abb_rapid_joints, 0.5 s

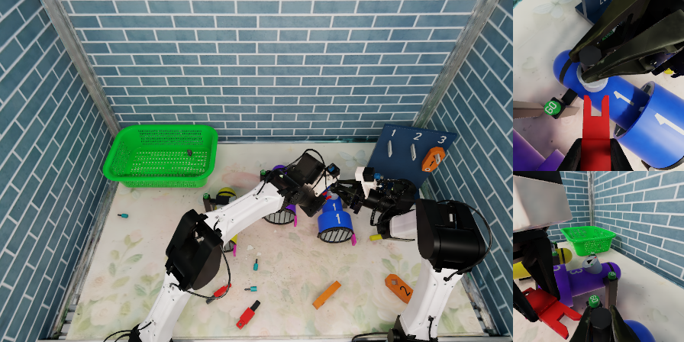R joints -7 117 48 70 -71 0, 430 -199 144, 45 89 0, 89 -45 0, 18. L joints -46 129 115 -38 6 8, 384 -137 133, 34 -52 -78, -84 -55 0, 24. Camera -106 45 886, 63 0 -78, -1 -100 0
T_ROB_R: MoveAbsJ [-7.4,117.1,47.7,70.3,-70.5,0.5], vmax, fine, tool0;
T_ROB_R: g_MoveTo 18.0;
T_ROB_L: MoveAbsJ [-46.4,128.8,115.1,-38.4,5.9,7.6], vmax, fine, tool0;
T_ROB_L: g_MoveTo 23.6;

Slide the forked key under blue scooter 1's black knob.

T_ROB_R: MoveAbsJ [-7.5,113.7,49.3,71.2,-71.1,0.2], vmax, fine, tool0;
T_ROB_R: g_MoveTo 0.0;
T_ROB_L: MoveAbsJ [-46.2,130.0,117.1,-39.1,6.4,7.7], vmax, fine, tool0;
T_ROB_L: g_MoveTo 0.0;
